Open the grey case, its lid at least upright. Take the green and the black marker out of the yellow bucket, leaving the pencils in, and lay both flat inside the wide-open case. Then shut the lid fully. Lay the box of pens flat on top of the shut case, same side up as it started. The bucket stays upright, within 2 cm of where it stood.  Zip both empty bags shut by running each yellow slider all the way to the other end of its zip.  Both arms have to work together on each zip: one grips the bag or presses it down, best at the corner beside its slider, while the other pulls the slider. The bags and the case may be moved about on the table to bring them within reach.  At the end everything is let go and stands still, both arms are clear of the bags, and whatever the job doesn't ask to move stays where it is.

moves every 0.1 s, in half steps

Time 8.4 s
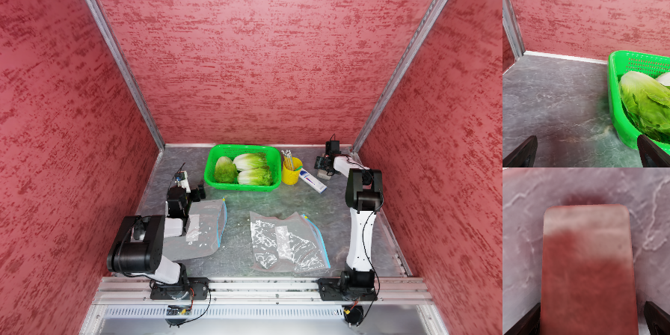C551 R608720426521582554595497467088 L438694377497530595599487507093

R490466513510498500500
R493464515510500500500
R494464513510500500500
R494464513510500500500
R494464513510500500500
R496466512508500499500
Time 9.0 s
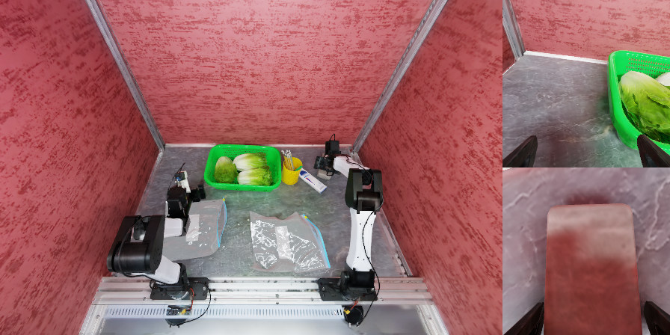C551 R608719427520581555595498468088 L438694377497530595599487507093

R498470512508500499500
R501480508
R502490504
hold
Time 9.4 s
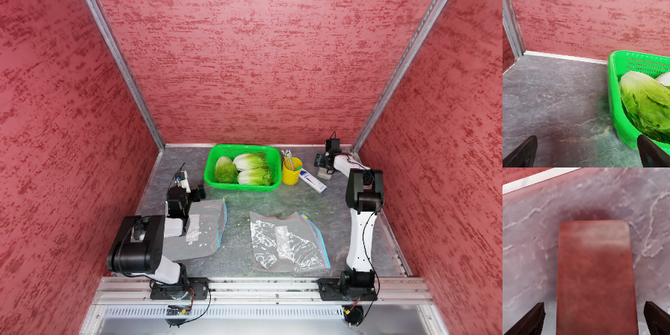C551 R607716428520579558595499468088 L438694377497530595599487507093

hold
hold
R503502500500500500460
R503502500500500500460
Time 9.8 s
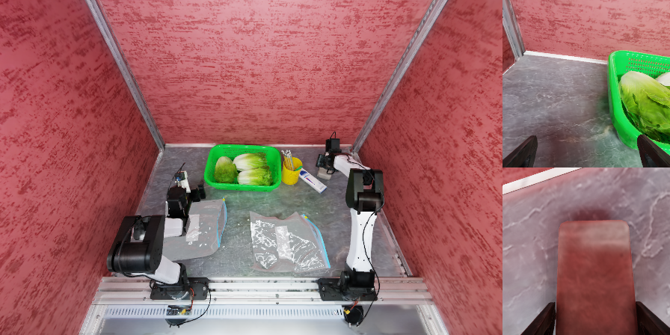C551 R607716428520579558595499468067 L438694377497530595599487507093

R503502500500500500460
R501502498500500500460
R501502498500500500460
R501502498500500500460
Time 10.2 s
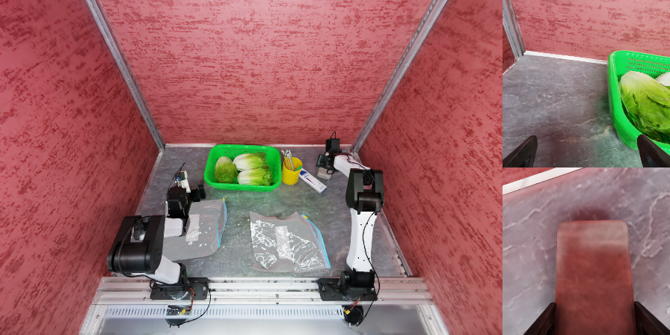C551 R607716428520579558595499468065 L438694377497530595599487507093

R500492503500498503490
R498482506501496506490
R511474496505492507490
R524464489508486506490
R542466470508484503490
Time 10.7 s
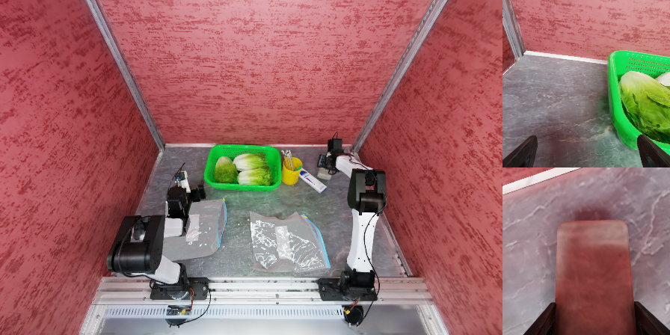C551 R608714426516580558596502471065 L438694377497530595599487507093

R555468460507484501490
R549476452507482498490
R540482447507480498490
R522486441508478503490
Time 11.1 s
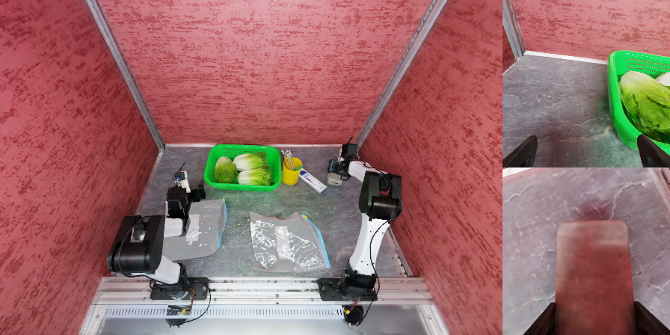C551 R617712415513580559597503475065 L438694377497530595599487507093

R511484437509478507490
R501482432512478520490
R492478427512478530490
R483476422515478542490
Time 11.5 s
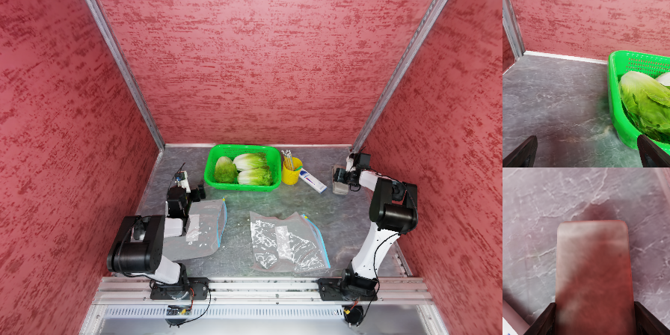C551 R620711401501579561597513480065 L438694377497530595599487507093

R476474417514478550490
R469474414516478556490
R463474412517476562490
R458474411516476566490
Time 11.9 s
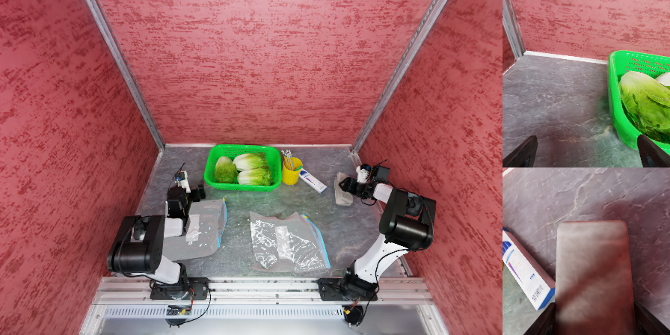C551 R619708385479573565591539485065 L438694377497530595599487507093

R456474411516476569490
R451474410514478570490
R448476408512478571490
R449480413512480568490
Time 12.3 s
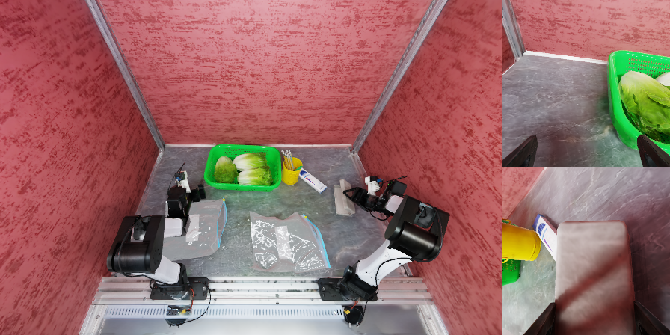C551 R618707372457560567576565490065 L438694377497530595599487507093

R449482419512482566490
R449488426511486560490
R451492433509486556490
R454502443505490548490
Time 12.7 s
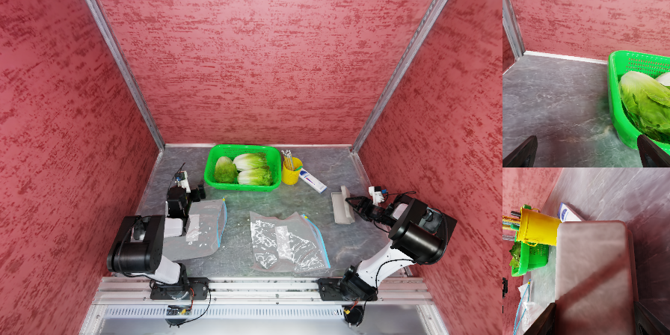C551 R615706362444547568561579495065 L438694377497530595599487507093

R458510454502492542490
R463518466499494533490
R472520478499496527490
R478512485500498523490
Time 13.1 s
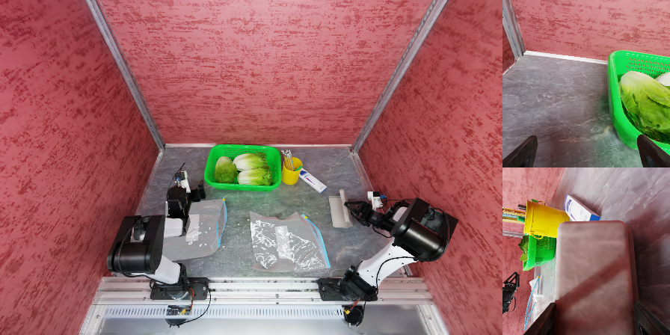C551 R613708359439542567554584496065 L438694377497530595599487507093

R480508487499498520490
R482506488498498519490
R482506488498498519490
R482506488498498519490
R482506488498498519490
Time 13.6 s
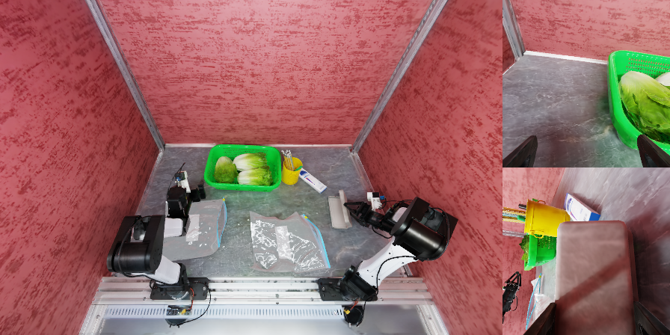C551 R612709358438541567553585497065 L438694377497530595599487507093

R485504490499498517490
R486500492500498513490
R492496494499500507490
R495496496
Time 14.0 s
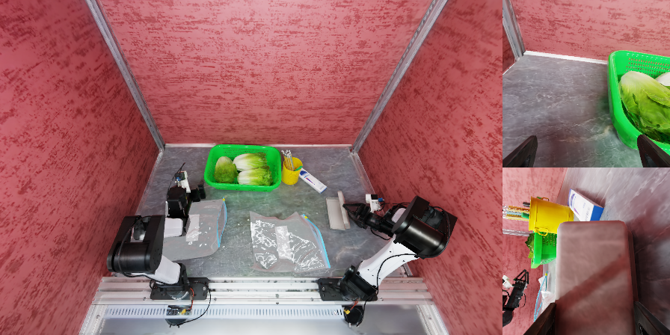C551 R611709357435538566548588497065 L438694377497530595599487507093

hold
R502496501
R502496501
R502496501
R502496501
R502496501
R502496501
R502496501
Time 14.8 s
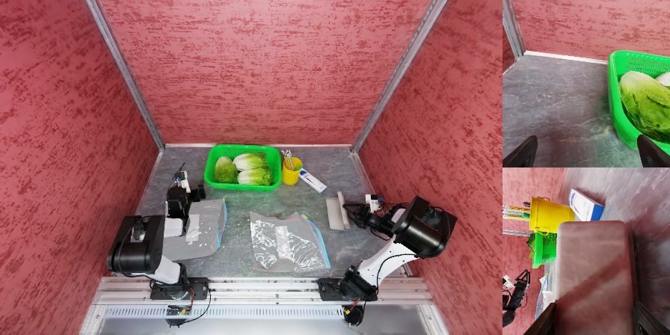C551 R610709357435537566547588496065 L438694377497530595599487507093

hold
hold
hold
hold
hold
